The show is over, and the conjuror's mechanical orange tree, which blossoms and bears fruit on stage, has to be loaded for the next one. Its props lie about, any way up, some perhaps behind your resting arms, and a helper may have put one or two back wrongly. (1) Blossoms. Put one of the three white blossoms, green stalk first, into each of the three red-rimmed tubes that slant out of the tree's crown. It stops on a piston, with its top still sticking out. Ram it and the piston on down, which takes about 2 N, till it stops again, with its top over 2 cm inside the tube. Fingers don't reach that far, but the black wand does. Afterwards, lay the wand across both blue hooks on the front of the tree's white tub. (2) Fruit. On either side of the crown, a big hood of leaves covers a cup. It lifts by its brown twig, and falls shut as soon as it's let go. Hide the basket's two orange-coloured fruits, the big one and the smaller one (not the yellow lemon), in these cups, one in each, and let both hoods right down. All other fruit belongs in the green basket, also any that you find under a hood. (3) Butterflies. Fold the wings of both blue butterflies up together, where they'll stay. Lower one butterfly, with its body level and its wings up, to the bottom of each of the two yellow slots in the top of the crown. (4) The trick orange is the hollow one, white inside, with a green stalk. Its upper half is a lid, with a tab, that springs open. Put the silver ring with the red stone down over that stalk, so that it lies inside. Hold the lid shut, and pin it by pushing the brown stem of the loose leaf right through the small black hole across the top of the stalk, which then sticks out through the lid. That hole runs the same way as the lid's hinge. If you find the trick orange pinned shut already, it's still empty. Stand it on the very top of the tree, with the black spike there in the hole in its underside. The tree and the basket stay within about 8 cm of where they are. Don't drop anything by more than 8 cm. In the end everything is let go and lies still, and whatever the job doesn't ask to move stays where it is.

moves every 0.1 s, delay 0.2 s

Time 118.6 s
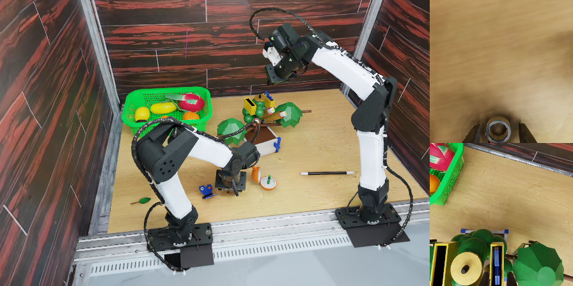C543 R549639474476583551591501542015 L515707408501593536599502490039

R500502500 L501501499499500500484
R500502500 L502501499499501500490
L502501498499501499490
R500502500 L502501498499501499490
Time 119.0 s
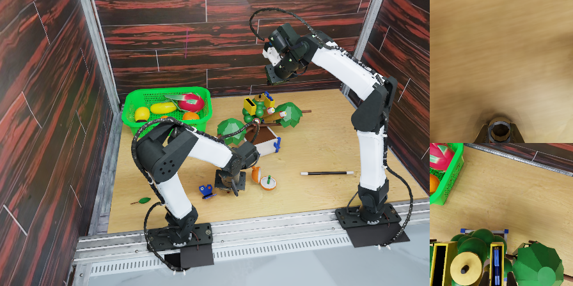C543 R549639473476583551591500542015 L514707408500593536599503490022

R500502500 L502501498
R500502500 L502501498
L502501498
R500502500
R500502500
R500502500
R500502500
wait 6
R504501495500495501540 L503486498500500500490
R509502490501490501540 L504471496499499500490
R512501486501486502540 L505457496
R507492492503488504523 L505459500502497499490
R506490495503488505512 L508459496502495500490
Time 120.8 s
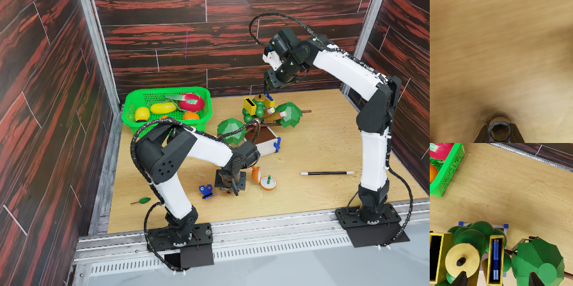C543 R552643469475584547588499548064 L515703407501594534599503489022

R506495493503486505500 L508461489501492502490
R509502489501484504500 L513455488502491502490
R506499491501487503500 L507463494503490502490
R504495492502486504500 L508469499503488504490
